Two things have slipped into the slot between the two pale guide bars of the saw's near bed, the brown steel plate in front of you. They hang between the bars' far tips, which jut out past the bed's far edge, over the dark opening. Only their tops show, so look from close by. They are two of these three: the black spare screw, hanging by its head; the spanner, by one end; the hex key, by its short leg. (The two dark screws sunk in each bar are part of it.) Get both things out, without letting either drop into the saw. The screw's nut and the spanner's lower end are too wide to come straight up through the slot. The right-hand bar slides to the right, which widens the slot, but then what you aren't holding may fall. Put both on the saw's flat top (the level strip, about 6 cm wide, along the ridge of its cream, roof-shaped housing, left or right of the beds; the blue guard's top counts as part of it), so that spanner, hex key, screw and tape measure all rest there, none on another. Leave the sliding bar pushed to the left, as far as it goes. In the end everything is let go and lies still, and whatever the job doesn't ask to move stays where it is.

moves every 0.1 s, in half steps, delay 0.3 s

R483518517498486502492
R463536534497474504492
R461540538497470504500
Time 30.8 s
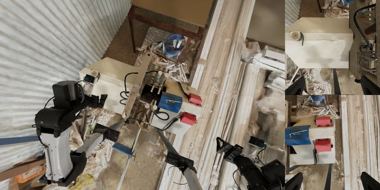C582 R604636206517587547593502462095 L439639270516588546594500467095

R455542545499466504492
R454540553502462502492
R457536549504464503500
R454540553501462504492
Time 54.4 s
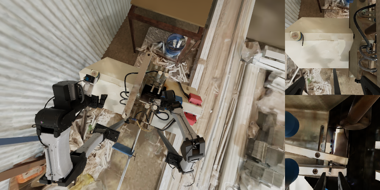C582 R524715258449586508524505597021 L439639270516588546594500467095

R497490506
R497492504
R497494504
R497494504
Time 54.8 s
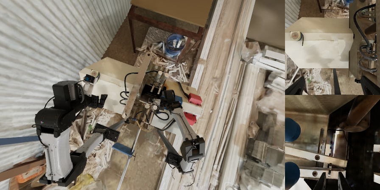C582 R522714259448585509524504597021 L439639270516588546594500467095

R497494504
R497494504
R498498502
R496504501
R496508499500498502500
R496514497498498502500
R499518494496500501500
R501520494496500501500
R501518494496500501500
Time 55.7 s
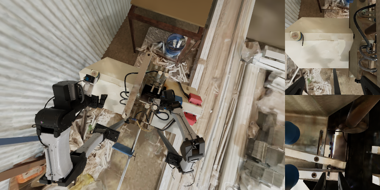C582 R522714259447584510524504597021 L439639270516588546594500467095

R501520494
R503524492494500499500
R504524491494500499500
R504524491492500499500
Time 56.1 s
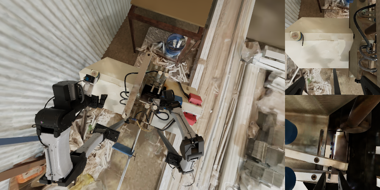C582 R522716259446584508524505597021 L439639270516588546594500467095

R504522491494500499500
R504522491494500499500
R504520491494500499500
R504520491494500499500
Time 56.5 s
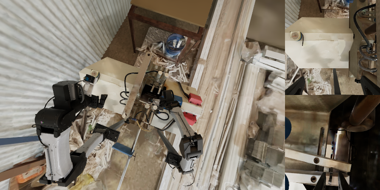C582 R522719258447584506524507597021 L439639270516588546594500467095

R504522489494500499500
R504518491
R503512492
R505512493
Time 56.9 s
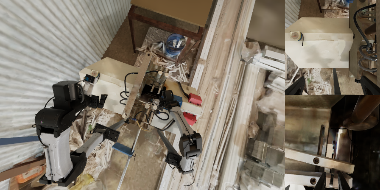C582 R522722257447585505524509597021 L439639270516588546594500467095

R506512491
R506512491
R506512491
R506512491
R506512491
R506512491
R506512491
R506512491
R505510493
R500500500500500500500
hold
